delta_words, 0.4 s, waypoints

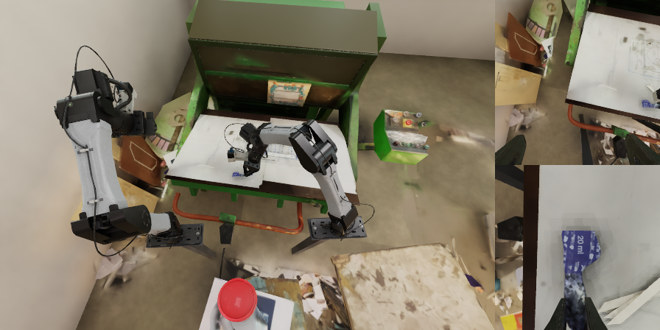R -14 880 413, -35 87 -33, 9 39 92, 17. L -345 542 412, -2 88 48, 100 0 5, 92. Camera 1021, -1 89 46, 100 1 0

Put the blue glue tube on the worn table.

R left 3 up 62 away 22 tipaway 5 tipleft 5 close 17 L right 0 tipaway 0
